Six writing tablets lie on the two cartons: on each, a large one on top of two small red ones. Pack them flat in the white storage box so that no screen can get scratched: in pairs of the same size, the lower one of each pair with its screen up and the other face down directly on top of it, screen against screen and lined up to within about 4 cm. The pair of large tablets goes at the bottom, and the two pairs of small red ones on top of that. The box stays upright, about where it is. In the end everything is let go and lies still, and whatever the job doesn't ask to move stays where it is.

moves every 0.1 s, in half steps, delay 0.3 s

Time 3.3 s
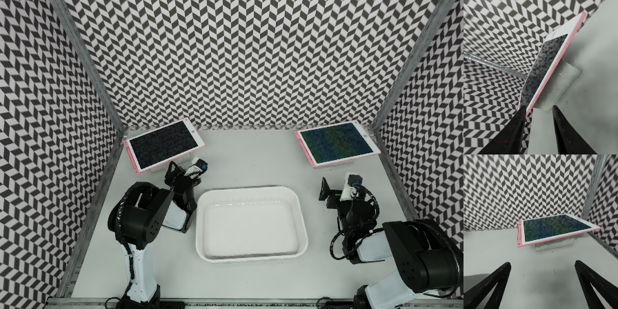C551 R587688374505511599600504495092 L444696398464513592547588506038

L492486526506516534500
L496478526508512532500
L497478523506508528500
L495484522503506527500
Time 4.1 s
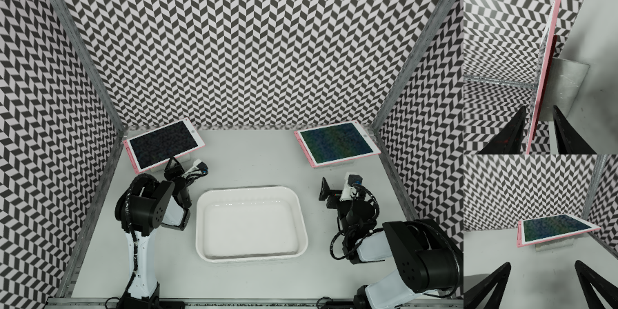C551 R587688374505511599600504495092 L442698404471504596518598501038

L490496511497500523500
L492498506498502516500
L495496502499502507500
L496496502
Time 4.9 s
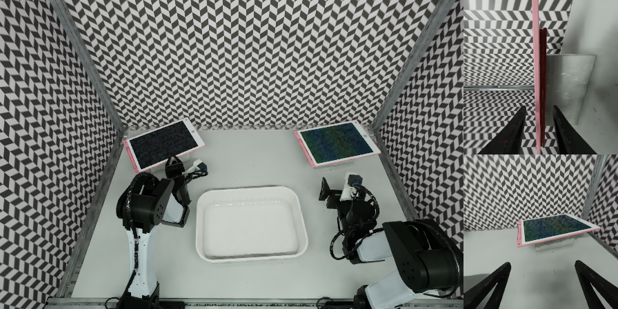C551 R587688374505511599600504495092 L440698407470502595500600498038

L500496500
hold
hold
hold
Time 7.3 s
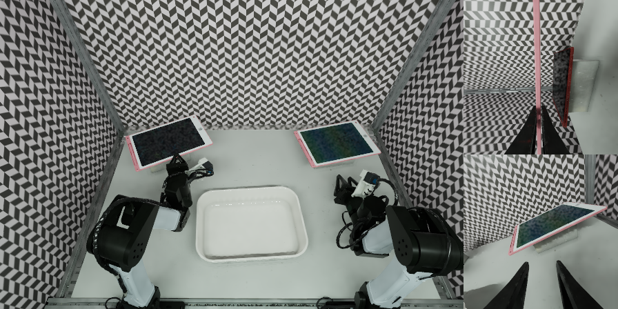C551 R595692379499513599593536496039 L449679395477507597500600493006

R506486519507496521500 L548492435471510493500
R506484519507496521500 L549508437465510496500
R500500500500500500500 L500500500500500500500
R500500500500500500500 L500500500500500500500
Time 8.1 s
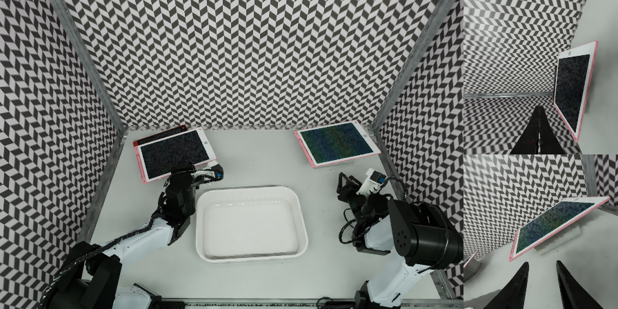C551 R597693381496513599587549497039 L460666382488514598509599487000

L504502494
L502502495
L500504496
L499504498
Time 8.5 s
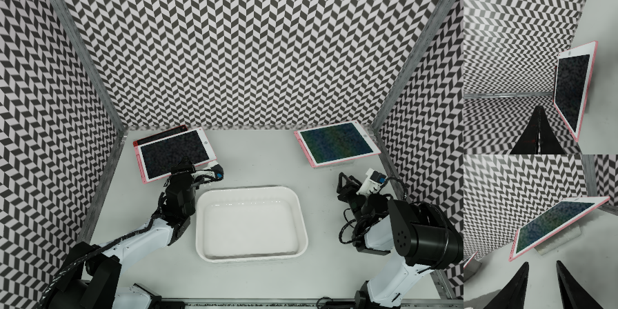C551 R597693381496513599587549497039 L460666382488514598509599487000

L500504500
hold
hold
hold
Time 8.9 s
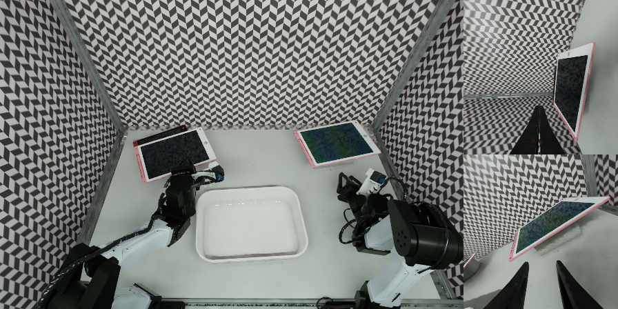C551 R597693381496513599587549497039 L461666381489515598509599486000

R501488508504498505500 L493512499499500498538
R503482516508496512500 L488526497500500496538
R511486526508494527500 L476548495501500487526
R521490532506492539500 L470560496503500477500
R525504532502492549500 L466566502505500467500
R523512531498490554500 L471568504507502462500
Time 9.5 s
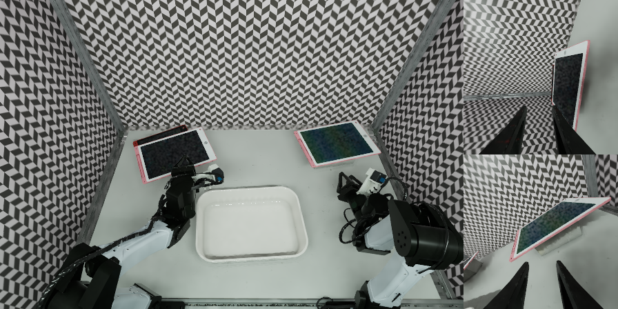C551 R597692382495511599587550498039 L460669380489516598508598484037

R510508522499490542500 L488536508510504467500
R507506521500490539500 L491524510511504466500
R506508519499490538500 L493516514514504468500
R512512521499490538500 L488528512510502469500
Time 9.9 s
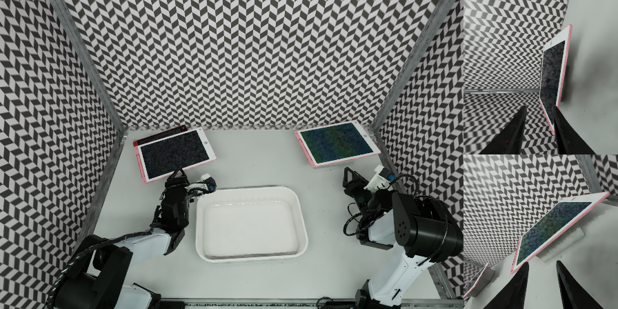C551 R603692386492509599575566500039 L454683379488521597517597481037

R509508516500492529500 L492524508507504477500
R506506515498494525500 L498510510510504478500
R504506514499494522500 L499504513512504482500
R507508516498494521500 L498512514508502483500
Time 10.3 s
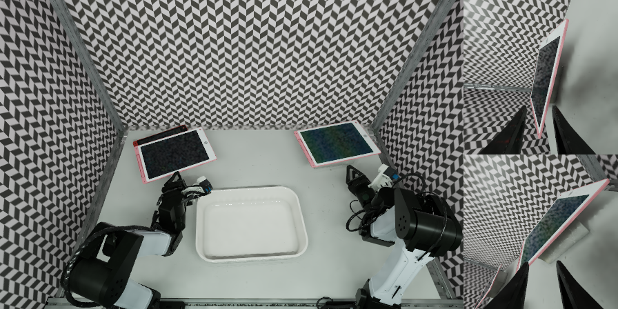C551 R605693388488508599563577501039 L451689379490521597528594483037

R511514515497496519500 L496516511505502487500
R509514511497496519500 L496512511505502487500
R508514512497496517500 L496510511505502487500
R508512512498496516500 L496514511503502488500
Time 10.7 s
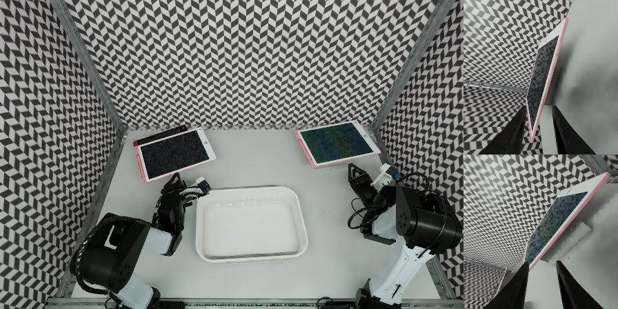C551 R606693390485507599556583502039 L451692381492520598534593484037

R508510512498496516500 L497512508504502489500
R505510511499496512500 L499508507505502491500
R503508507500498509500 L500502504505502491500
R501508506501498506500 L500500504504502494500
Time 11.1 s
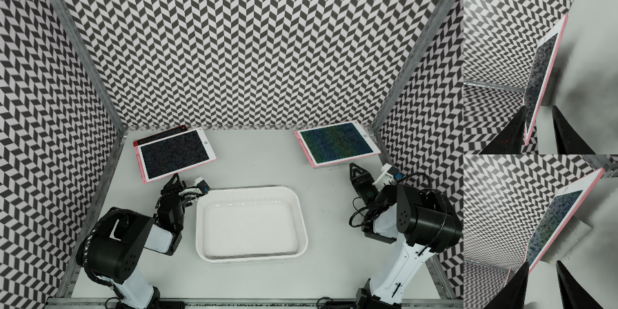C551 R607694391484507598551586502039 L450694382492519598536592485037

R502510505 L497500503502500495500
R502510505 L497502503
R502506505 L499504503
R502498504 L499504503
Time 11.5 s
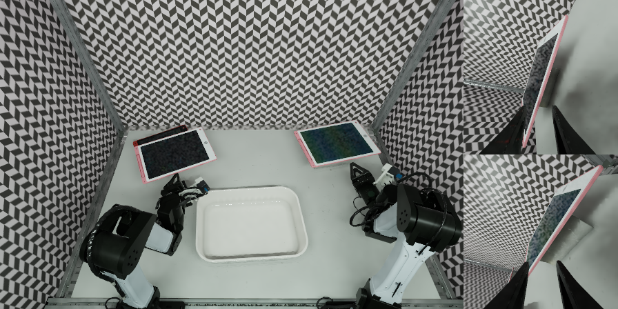C551 R607694391483507598548588502039 L450694382493518598538592486037

R501496502
hold
hold
hold
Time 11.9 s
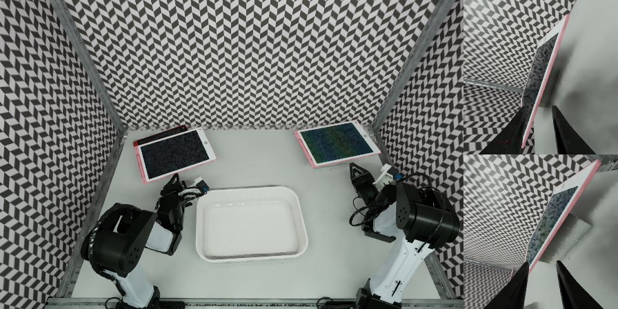C551 R607695392482507598547588503039 L450695382493518598539591486037

hold
L498502514500500511500
L496504526500502520500
L494504540499502533500
L494496546501502537500
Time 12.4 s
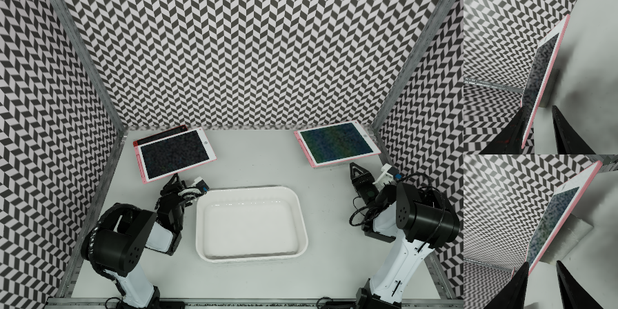C551 R607695392482506598547588503039 L450695382493518598539591486037

L498492536503502531500
L498494529502502530500
L498496525501502528500
L497494528501502526500
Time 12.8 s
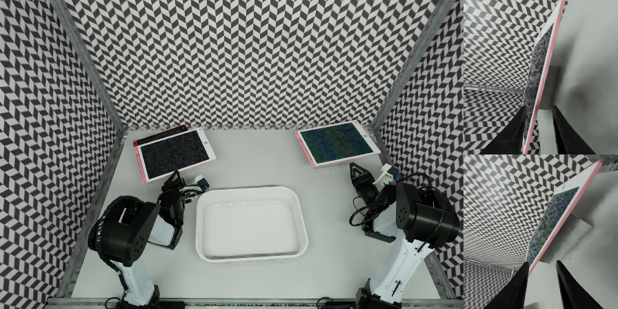C551 R607695392482506598547588503039 L449697387491519598528595485037

L496492526502502523500
L498492521502502519500
L500498520500502520500
L500498520500502520500
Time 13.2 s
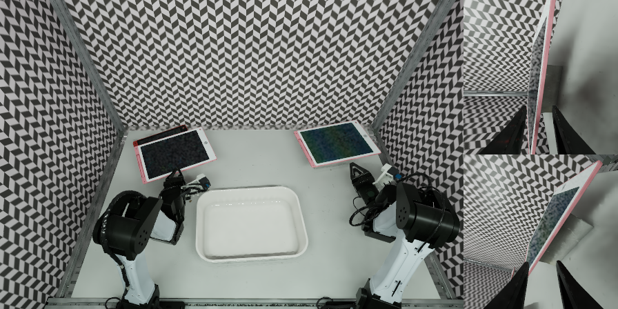C551 R607695392482506598547588503039 L448697391490517598516597485037

L499496522502502519500
L498496516502500514500
L500494511502500510500
L501492506501500506500
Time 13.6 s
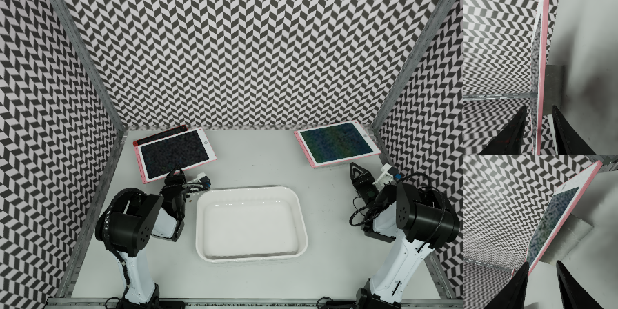C551 R607695392482506598547588503039 L448698393489517598510598484037

L501492506
L501492506
L501492506
L502494504
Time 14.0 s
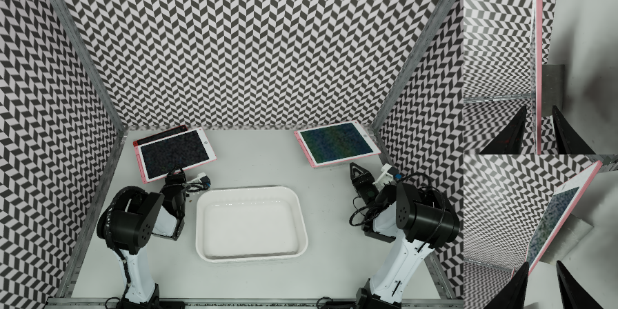C551 R607695392482506598547588503039 L448698394489517598507598484037

hold
hold
hold
hold
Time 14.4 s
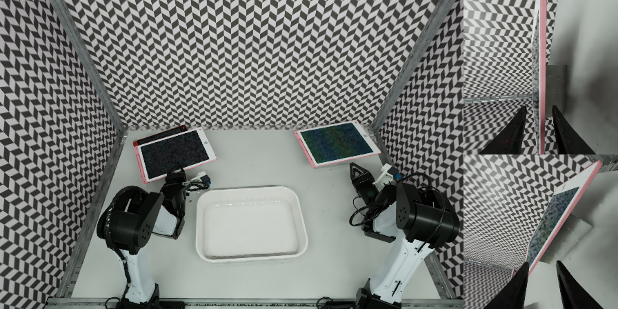C551 R607695392482506598547588503039 L448697395489516598505599485037

hold
L500496500
L500496500
L500494500
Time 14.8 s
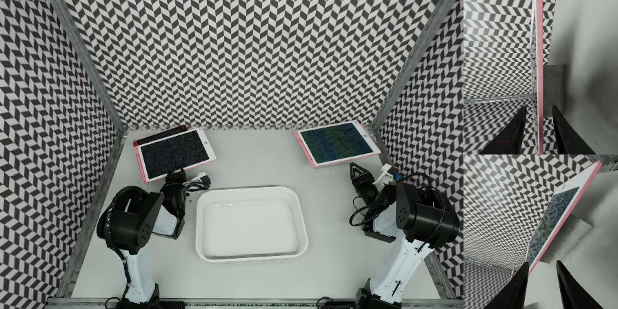C551 R607695392482506598547588503039 L448698395489517598505599484037

L501494502502500499463
L498494501502500499463
L498494501502500499482
L500514496497500497493
L501528493491500495494
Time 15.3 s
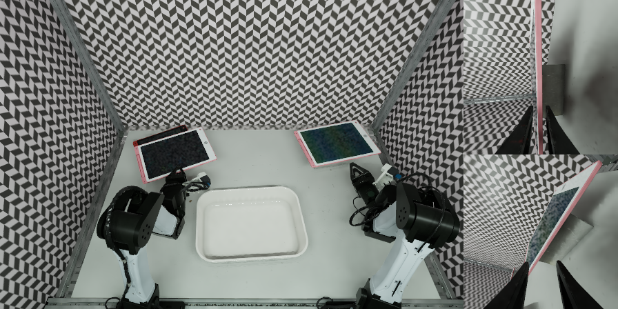C551 R607695392482506598547588503039 L448697395489515598504599485013

L501526493492500497494
L499526494492500497494
L499526494492500497494
L499526494492500497494
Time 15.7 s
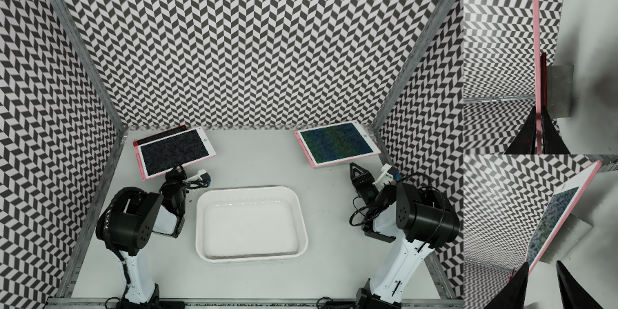C551 R607695392482506598547588503039 L448694396489512599503599488007

L499524494492500497494
L499524494492500497494
L500516496492500497494
L500508496492500497494
L502486495494500496494
L503466492492500497494
L511442484495500498494
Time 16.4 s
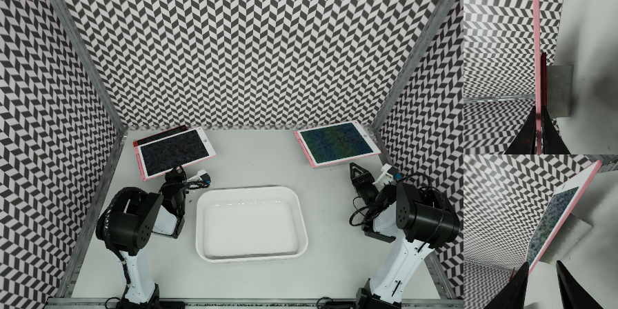C551 R607695392482506598547588503039 L448694396489512599503599488007

L514428478
L525418467
L533410461
L539404454506502504494
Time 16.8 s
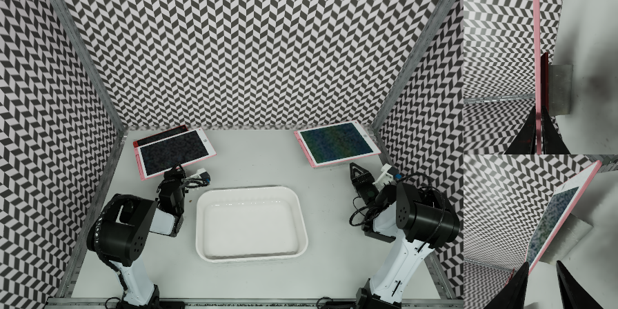C551 R607695392482506598547588503039 L449690393489518598506598483006

L541396454511506504494
L542394451509508500494
L542392451510510498494
L545390449509510496494
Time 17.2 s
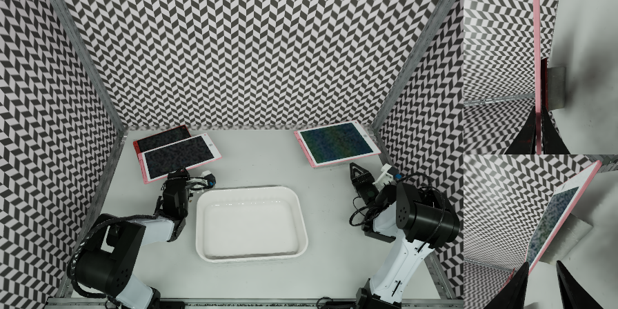C551 R607695392482506598547588503039 L455687386491526596508597475006

L548390450506510495494
L549388452506510493494
L550382456508510492494
L550380456509510490494
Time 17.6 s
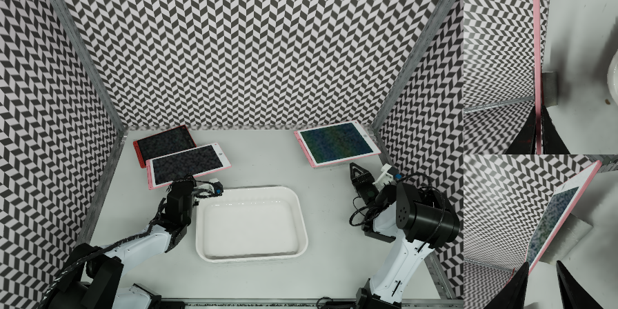C551 R607695392482506598547588503039 L462683375498535594507593465006

L550384454509510490494
L550388454506508489494
L550390454506508489494
L551390453506508489494
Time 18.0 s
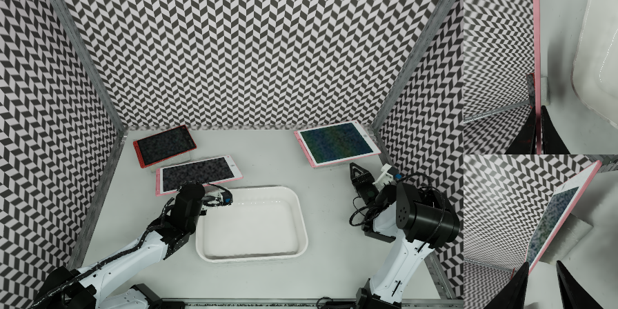C551 R607695392482506598547588503039 L471680365505546589506589454006

L551394451507508486494
L549396452507508486494
L549400452506506484494
L550402454504506485494
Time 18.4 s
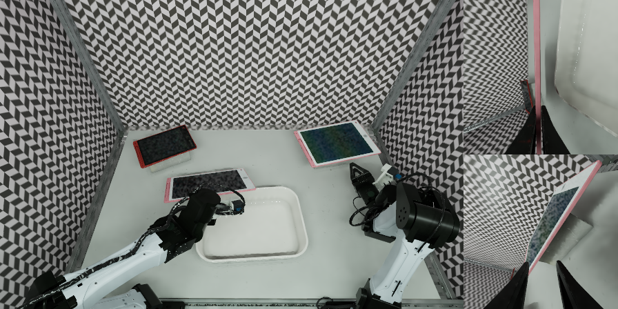C551 R607695392482506598547588503039 L481677354512556582503583444006

L554406454502506486494
L556416453501506487494
L556424453499506487494
L556428453501506488494
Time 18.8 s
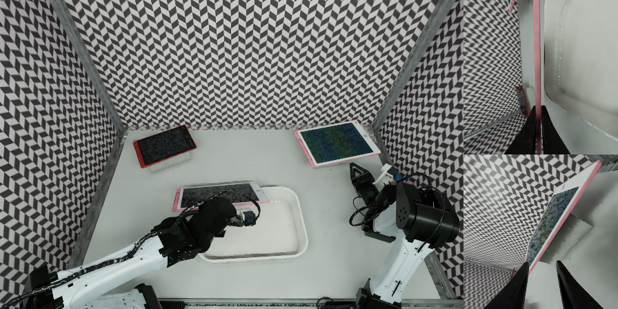C551 R607695392482506598547588503039 L489673343517563576501577436006

L557430455501504488494
L556432458506502489494
L551434467510500487494
L542436477513498485494
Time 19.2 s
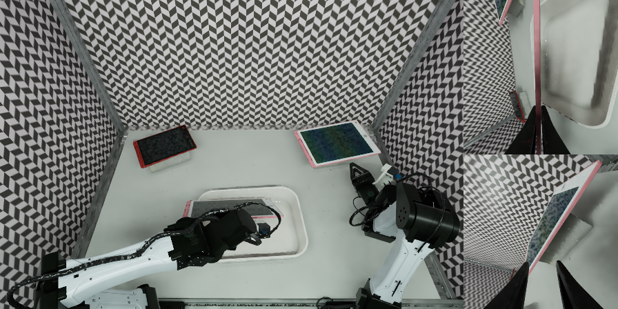C551 R607695392482506598547588503039 L498672331519571568498569428006

L529434496515498485494
L528434503517498484494
L530432504519500483494
L536432502519502485494
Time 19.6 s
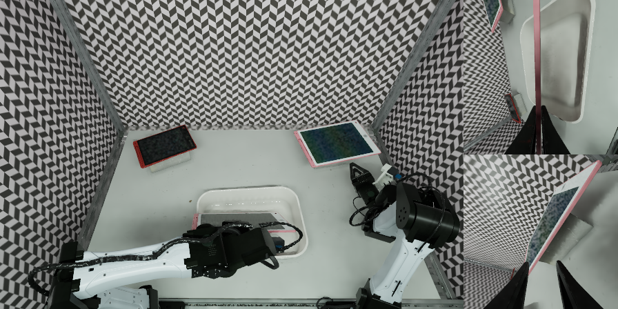C551 R607695392482506598547588503039 L504672322518575564496565424006

L536434502519504485494
L535434504519504483494
L532434508519504483494
L534434507519504483494
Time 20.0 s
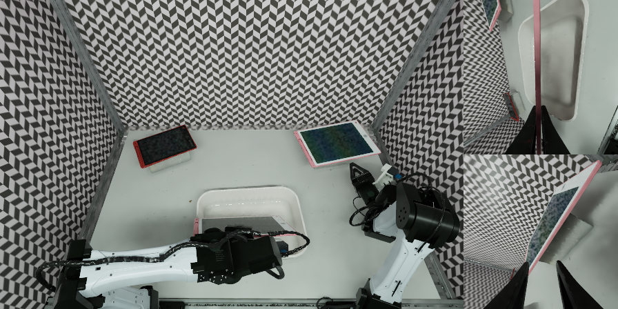C551 R607695392482506598547588503039 L505673320517575564497565424006

L534434507519506483495
L531432510519506483494
L526432515519506483494
L525432517519504485494
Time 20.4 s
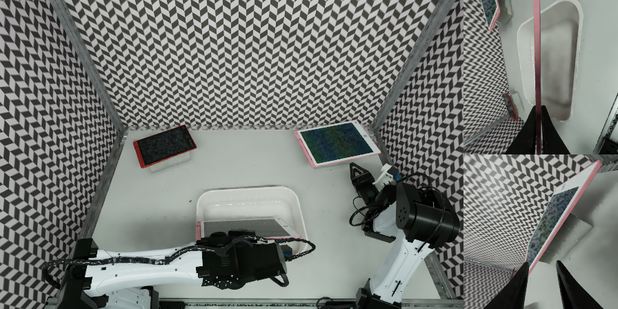C551 R607695392482506598547588503039 L507673318516575564498565424006

L525432517519506485494
L525432517519506485494
L525432517519506485494
L523438516518506486494
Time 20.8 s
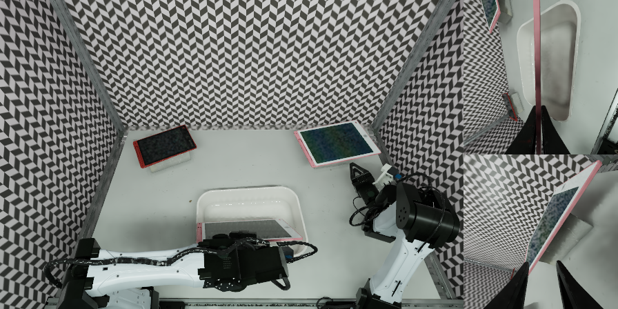C551 R607695392482506598547588503039 L508673317516575564499565424006

L516456511513506490494
L505474506508506494494
L501486502504504498494
L500492500
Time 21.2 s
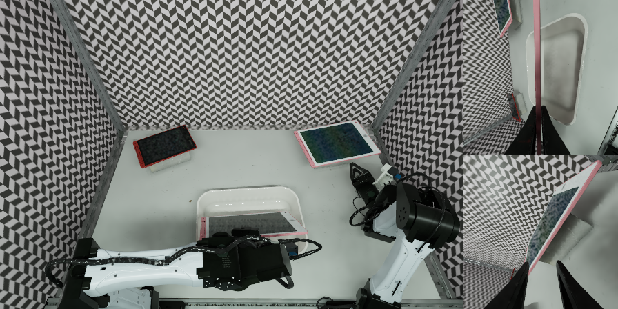C551 R607695392482506598547588503039 L510667319520570568502569428006

hold
hold
hold
R500504509498500514500 L501514506
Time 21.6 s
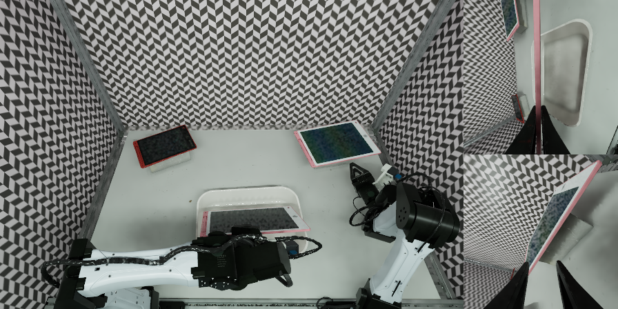C551 R607695392482506598547588503039 L511665319523568570501572430006

R499508518496500526500 L500526515
R496508530496498539500 L501548528
R494502540496498545500 L497570538496502502494
R491494543498496549500 L498582545495504502494
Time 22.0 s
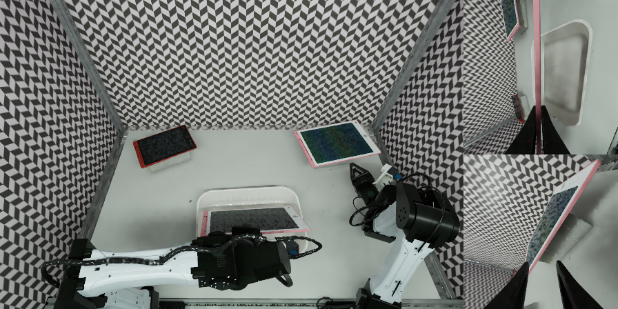C551 R607696392482507598545589502039 L511664319523567570501572431006

R485492544499494551500 L504582544493506499494
R488492532500496539500 L511554526493508494494
R487494525499496538500 L516548521495508494494
R489490520498496536500 L518544521495508494494
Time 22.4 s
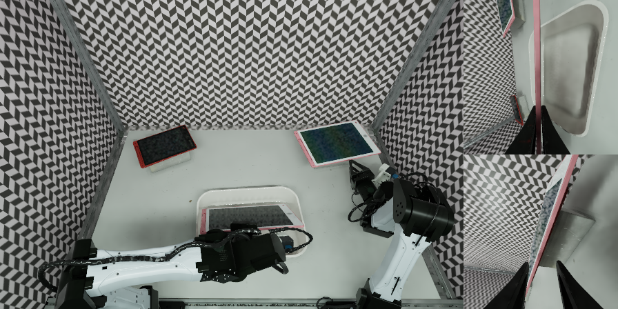C551 R608698397481506598527596500039 L509674326520568571500572431006

R488484523499496533500 L512552523495506494494
R490484517502496525500 L507546516494504496494
R490488511503498516500 L509544511495506498494
R492494508502498510500 L511542510493506499494
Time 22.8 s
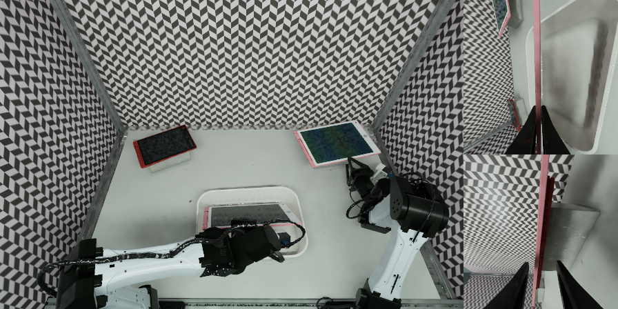C551 R607699401479504598509600497039 L510679331522568570501572431006

R492490506502498505500 L509546511493504499494
R492486506 L507548510492504501494
R492486506 L505548506492504501494
R494486505 L505546506492504501494
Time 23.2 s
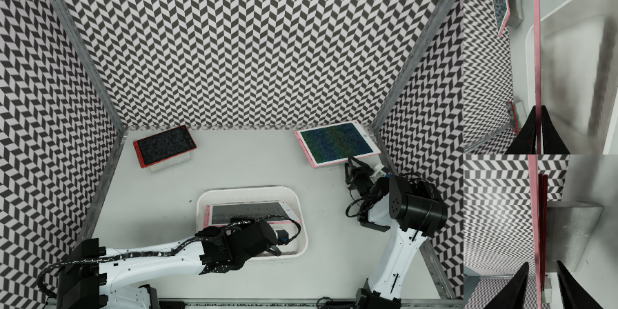C551 R607699402479504598502600496039 L510682334524567571501572431006

R495488504 L505546506491504500494
R499490503 L505544506492504501494
R500492500 L505540502492504501494
R500494500 L505536498494504501495
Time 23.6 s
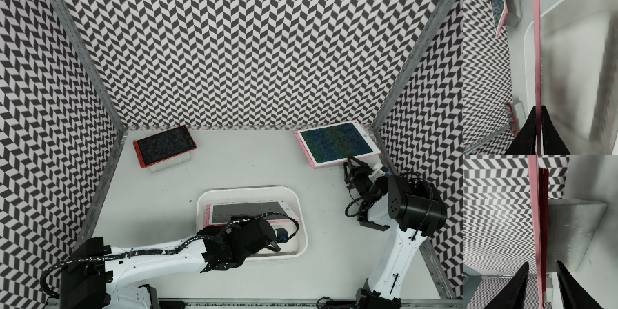C551 R606698402478503598500600497039 L510685336524567570501572431006

L505534496493504499494
L502532495492504501495
L502530495492504501494
L502528495492502501494
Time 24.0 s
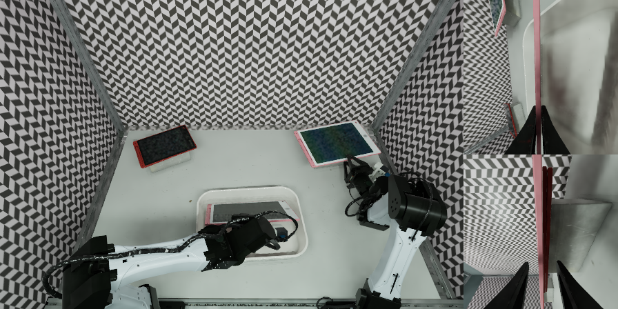C551 R606698403478502598500600498039 L511686337524567570501572431006

L500528496494502501494
L501520497
L499510498
hold
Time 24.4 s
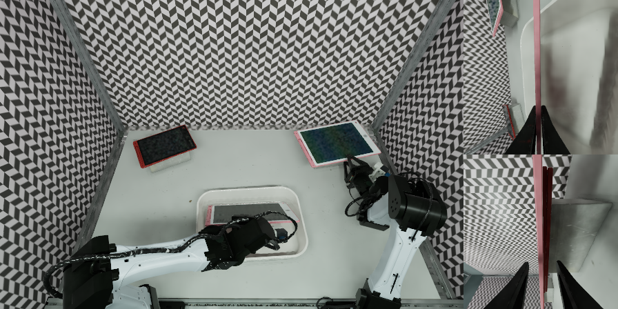C551 R606698403478502598500600498039 L511688336524568569500571430006

hold
hold
hold
R500498500500500500462 L504504505500500500540
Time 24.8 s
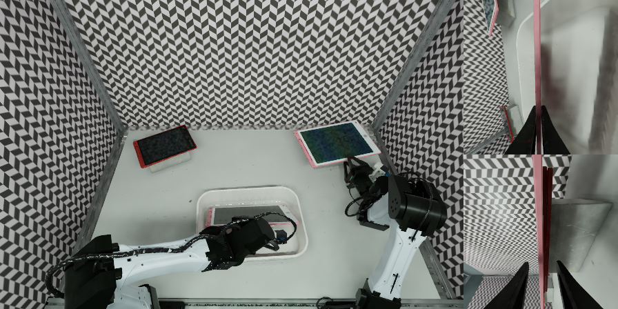C551 R606698403478502598500600498039 L511690336525569568500570429006

R500498500500500500462 L509506511500500500540
R500498500500500500482 L509516509492500501537
R500506500497500499495 L506526504484500503510
R500504500499500498495 L506532493478502501506
R500504500499500498495 L506534484475500498500
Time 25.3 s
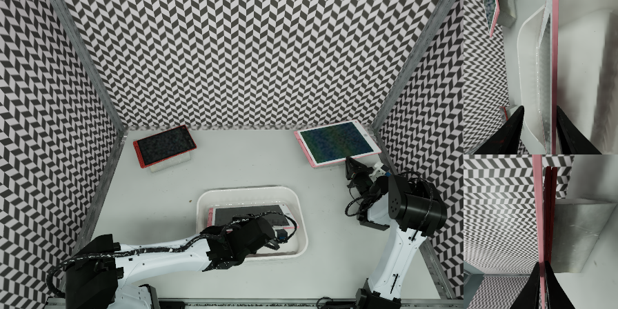C551 R606697403478501598500600499006 L511690337525569568501570429046

R500498500 L505546476473500499500
R501490497 L503558472471500500500
R500468496 L501566469467500499500
R499448492 L498572466463500501500
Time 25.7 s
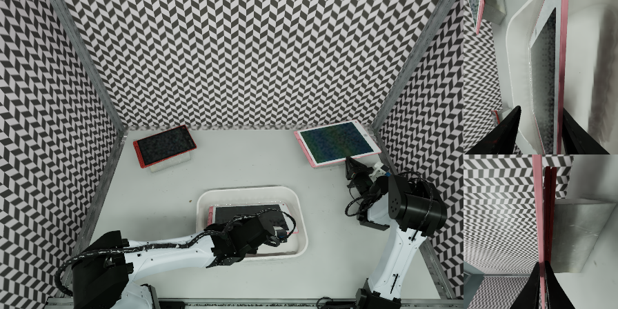C551 R606697403478501598500600499006 L512696336525575562500564423053

R494424485504500485495 L494566466454500501500
R490404483512500473495 L492560466448500501500
R482400479516500458495 L489548465443500499500
R479406477519500450495 L491538465439500501500
